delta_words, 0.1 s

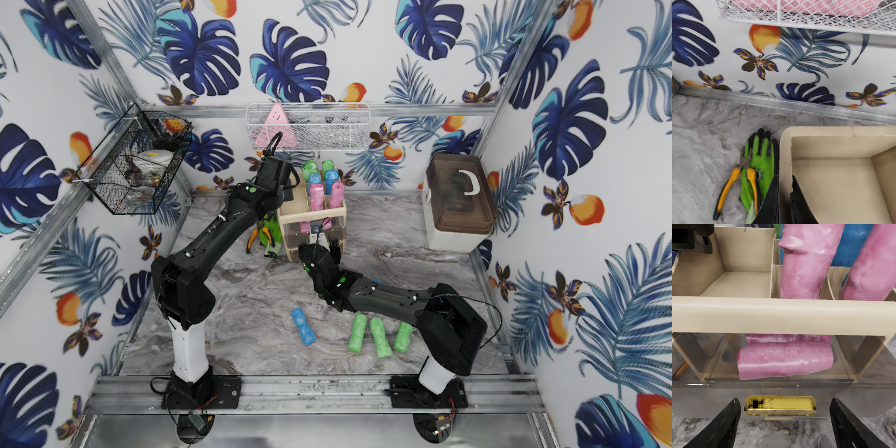R -56 679 484, -15 30 94, 99 -3 17, 67. L -190 612 636, -16 57 81, 98 1 19, 8. Camera 886, 0 78 62, 100 0 0

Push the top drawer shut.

R left 9 up 8 away 29 tipaway 1 ccw 1 tipleft 1 open 1 L left 2 down 1 away 1 tipaway 0 close 8
